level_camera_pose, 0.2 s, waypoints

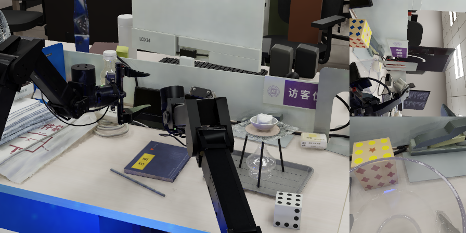R 94 644 1438, 54 42 73, 80 1 -60, 78. L -78 535 1439, 91 3 41, 0 -100 7, 86. Camera 699, 0 39 92, 100 0 0
R524661609554542573580501440078 L480634610591503541500400507086

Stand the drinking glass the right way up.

R524663609556541572579500439037 L480634610591503541500400507087
